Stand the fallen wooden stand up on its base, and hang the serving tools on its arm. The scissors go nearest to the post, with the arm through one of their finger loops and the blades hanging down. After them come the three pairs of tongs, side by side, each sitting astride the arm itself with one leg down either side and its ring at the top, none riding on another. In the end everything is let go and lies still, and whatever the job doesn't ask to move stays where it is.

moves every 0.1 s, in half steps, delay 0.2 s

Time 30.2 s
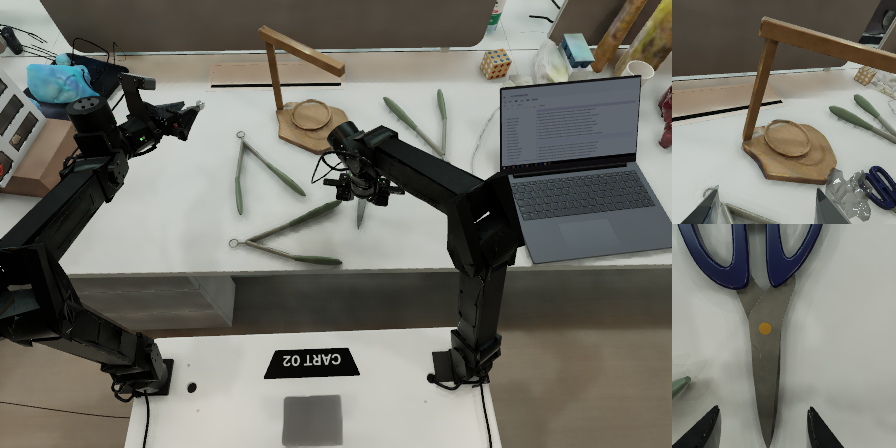C562 R515702374504597525599500484043 L428652399557522579581471449046

R500532508
R500516506
R500514504
R500514504
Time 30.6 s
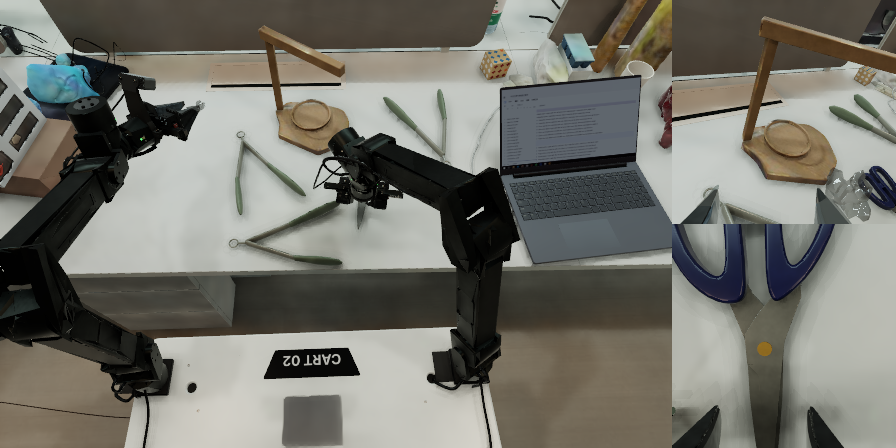C562 R516708376504597525599500484043 L428652399557522579581471449046

R500518504
R500516504
R502516504
R502516504
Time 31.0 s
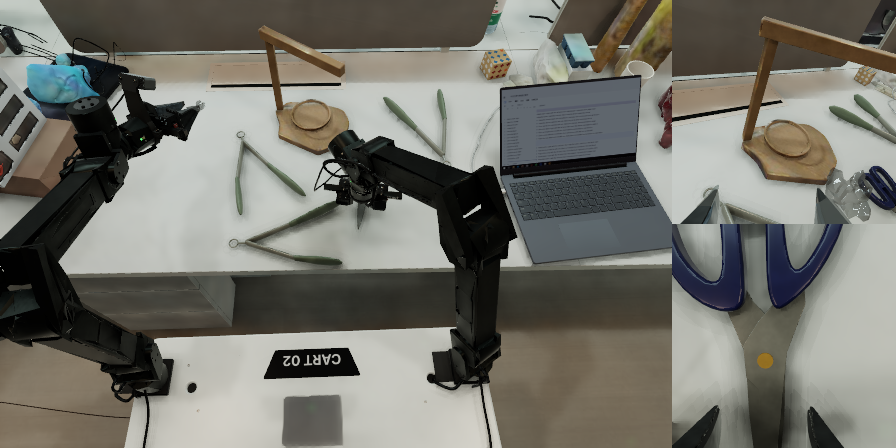C562 R515710377504597525599500484043 L428652399557522579581471449046

R500512502
R500506500
hold
hold
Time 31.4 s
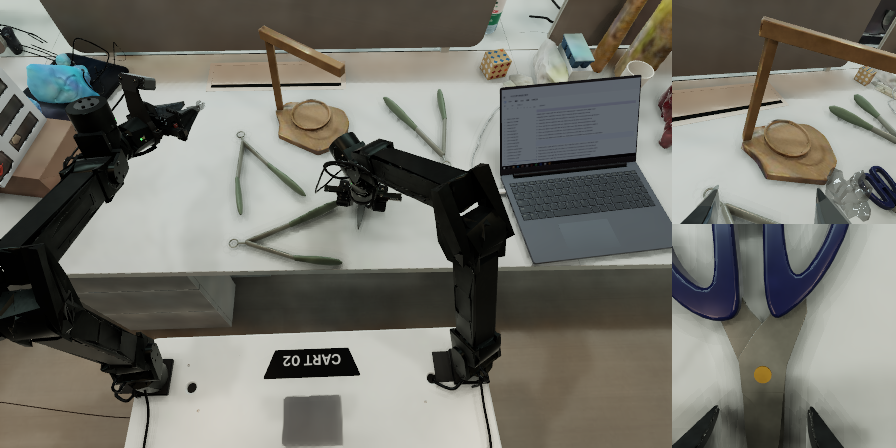C562 R516713378504597525599500484043 L428652399557522579581471449046

hold
R500500498498500500460
R500500500498500500460
R500500498500500500473
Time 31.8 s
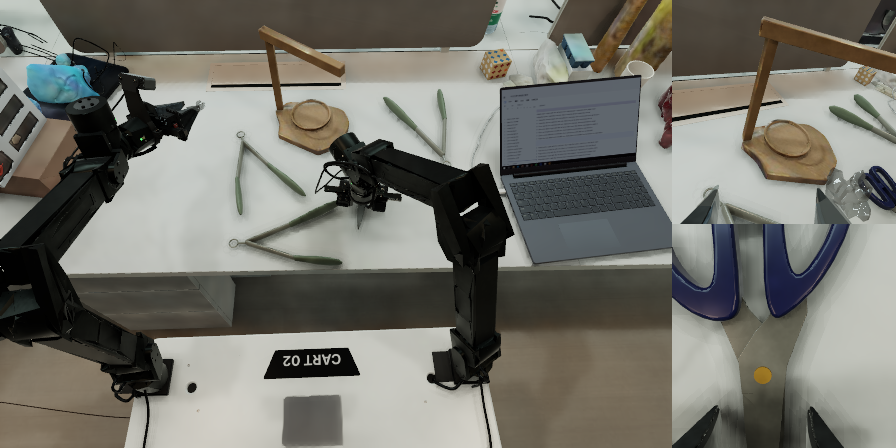C562 R516713378504597525599500484036 L428652399557522579581471449046

R500502498500500500482
R500500500500500500482
R500500498500500500482
R500474502
R502450504
R500430536513498513490
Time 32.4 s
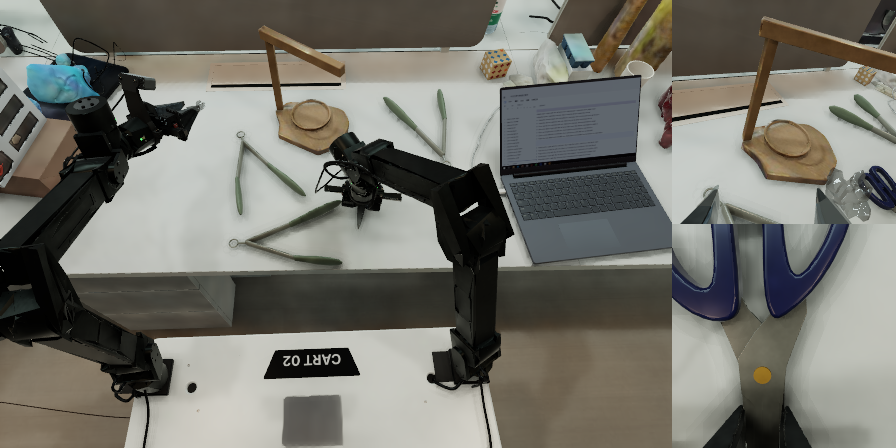C562 R516713378504597524599500484019 L428652399557522579581471449046

R496422566527498526490
R495426588534496530490
R493430594538494532490
R493434592540492530490
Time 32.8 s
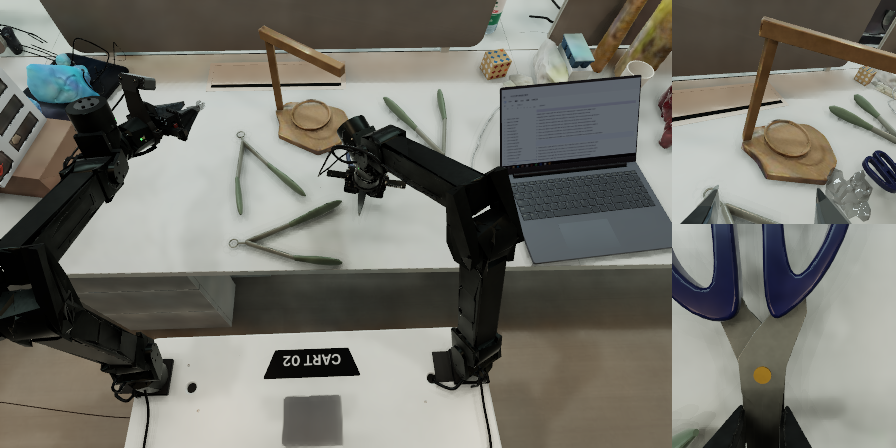C562 R516704382497596529598508485019 L428652399557522579581471449046

R497432592542492528490
R499434590543490526490
R501432588545488527490
R503432584547486525490
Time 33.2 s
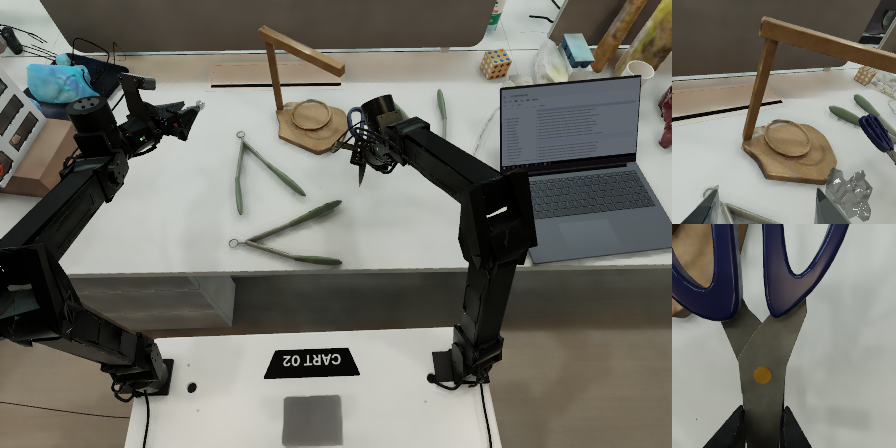C562 R516695398479585547595529491019 L428652399557522579581471449046

R503430582547486523490
R506432576549486519490
R506440570549484517490
R509448561549482515490
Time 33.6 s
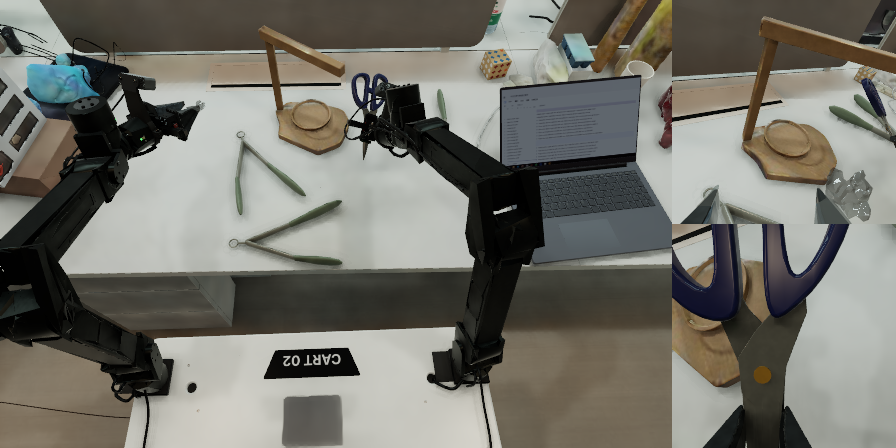C562 R518685414462565566589544508019 L428652399557522579581471449046

R509448557549482513490
R507450546551482511490
R506454538552480509490
R505462526552478507490
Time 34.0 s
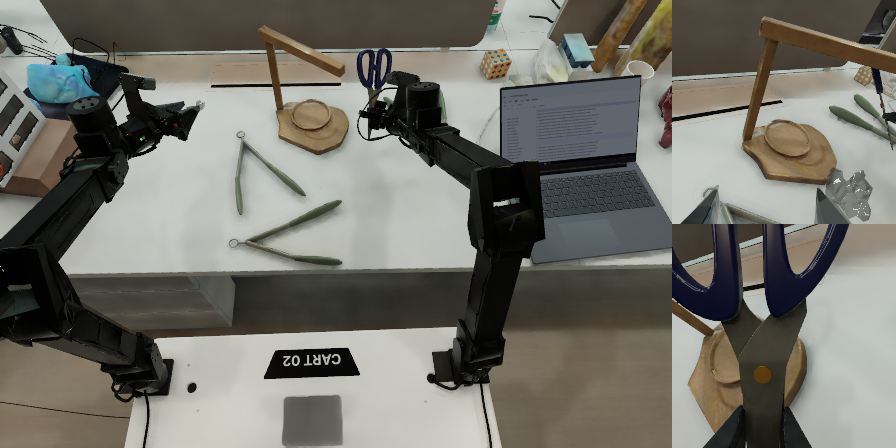C562 R521681423452546574584548525019 L428652399557522579581471449046

R505466518552478505490
R502472506552478503490
R498474496552478503490
R495480482552478501490
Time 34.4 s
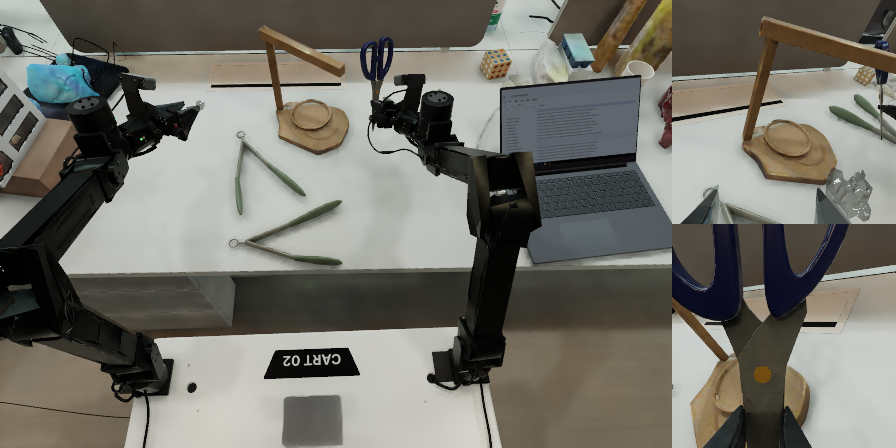C562 R523679428440521577577541549019 L428652399557522579581471449046

R493484474552478499490
R488484461554480499490
R484484457550480499490
R488478469538486498490
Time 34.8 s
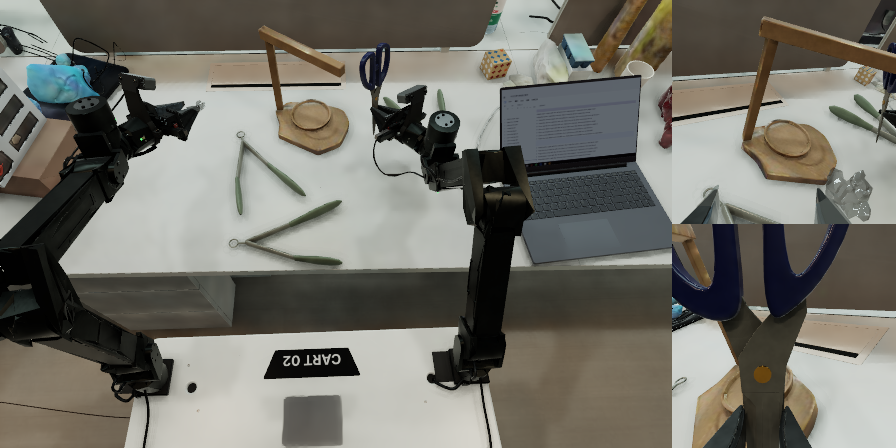C562 R522681426431503572570529566019 L428652399557522579581471449046

R481444487528492500490
R470416498524496499490
R476428501518496499490
R490454501514500501490
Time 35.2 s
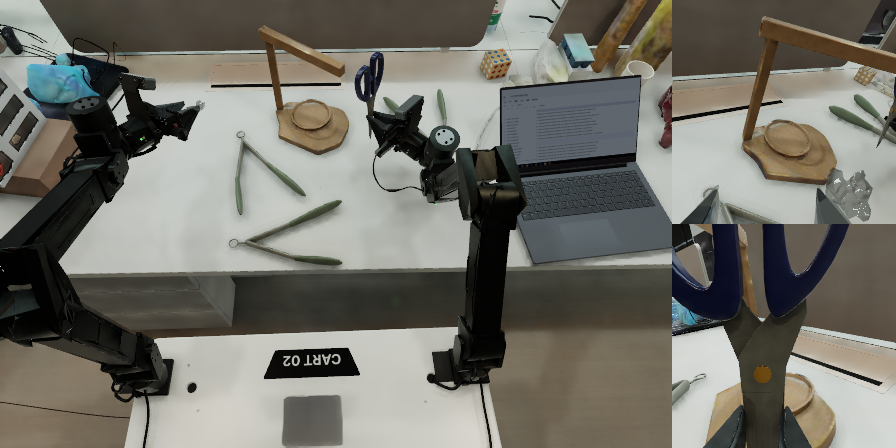C562 R519679420423490563562513577019 L428652399557522579581471449046

R502482502506502500490
R504484502
R504484502
R504482502506502502490
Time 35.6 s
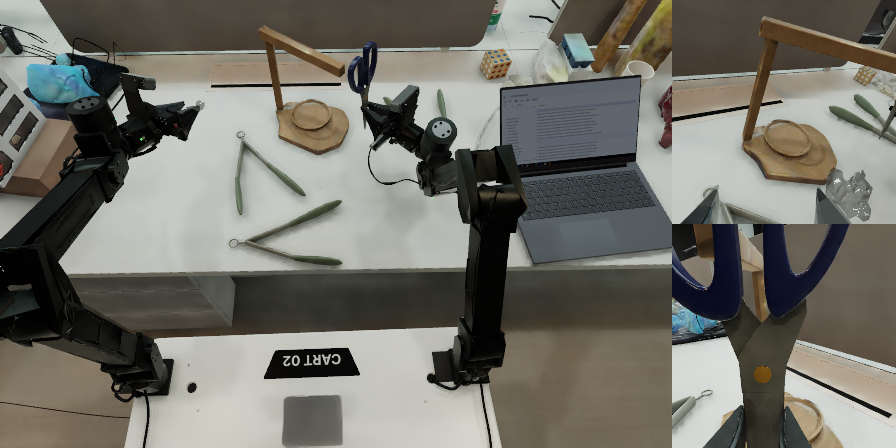C562 R516673420422487561561509579019 L428652399557522579581471449046

R504484500506502502490
R502486500
R500490500
R500494500
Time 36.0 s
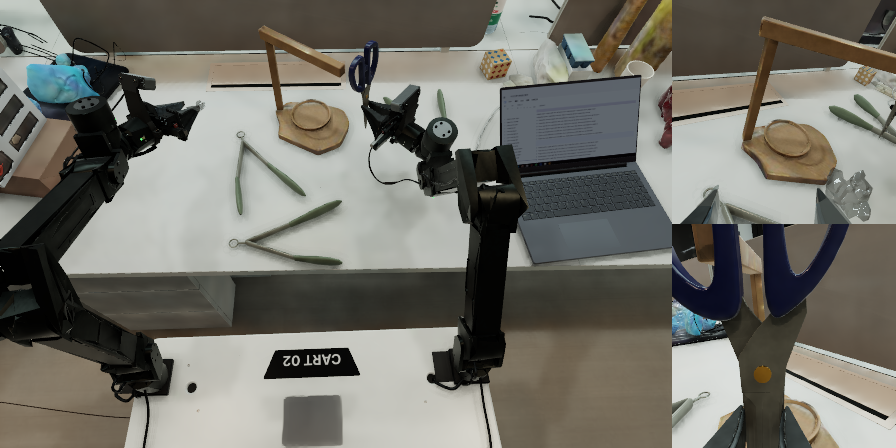C562 R516673420423486562561508579019 L428652399557522579581471449046

R500496500
hold
hold
hold
